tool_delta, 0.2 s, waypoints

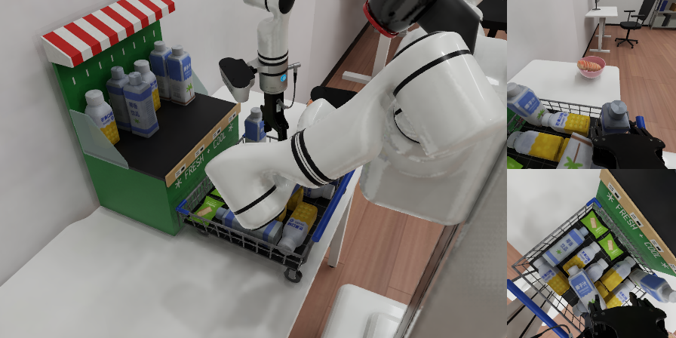R 50 553 758, 6 99 13, -42 -9 90, 61. L 196 620 773, 19 71 68, 96 2 -29, 55. Camera 783, 0 65 76, 100 0 0

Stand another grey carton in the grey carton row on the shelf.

R500500500500500500501 L500500513500500499499
